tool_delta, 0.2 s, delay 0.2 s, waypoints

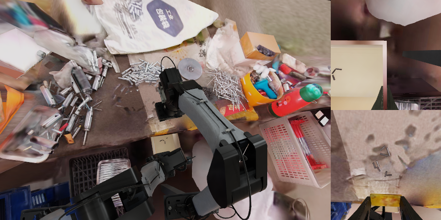R 132 647 204, 0 100 3, 96 -1 28, 43. L 172 789 14, 38 92 7, 20 -1 -98, 3. Camera 700, 19 93 32, 98 -20 0

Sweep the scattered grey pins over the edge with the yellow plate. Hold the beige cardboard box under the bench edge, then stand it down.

R558491509500499493490 L500500500500501500497
